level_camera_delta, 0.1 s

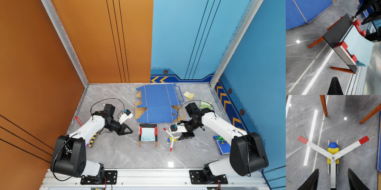R 210 791 348, -48 87 -7, -18 -2 98, 52. L -83 760 357, 79 62 -4, 45 -62 -64, 0. Camera 875, -1 76 65, 100 1 0

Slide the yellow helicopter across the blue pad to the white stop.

R500500500500500500499 L509485507503500494500
